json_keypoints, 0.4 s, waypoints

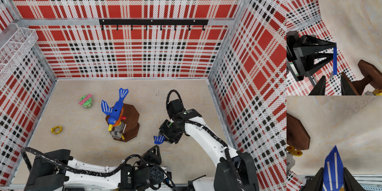R 234 -166 120, 10 37 -92, -57 -74 -36, 32. L 165 -123 146, 85 -39 -34, -12 50 -86, 24. Camera -124 -61 876, 64 -1 -77, -1 -100 1
{"right": {"points": [221.5, -210.1, 230.6, 248.8, -146.6, 129.0, 219.2, -185.3, 110.3]}, "left": {"points": [62.4, -76.3, 186.9, 162.3, -112.6, 127.0, 167.4, -134.4, 164.8]}}

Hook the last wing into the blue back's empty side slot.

{"right": {"points": [218.6, -212.5, 238.1, 238.4, -160.6, 131.2, 227.2, -175.4, 123.8]}, "left": {"points": [65.2, -83.3, 186.1, 166.3, -119.5, 128.3, 170.8, -140.6, 165.3]}}
